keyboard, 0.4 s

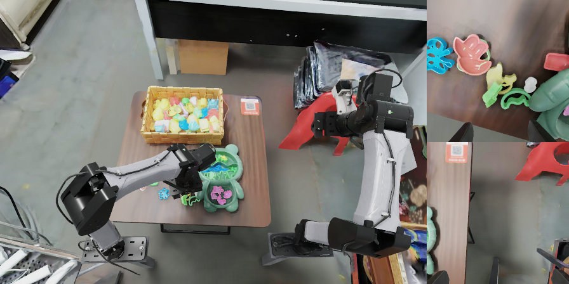R 353 619 410, -1 88 48, 100 1 1, 92. L -76 858 291, -3 100 -3, 94 4 34, 50. Camera 933, 2 87 50, 100 -2 0

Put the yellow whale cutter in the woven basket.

L> a1 f7 w1 x1
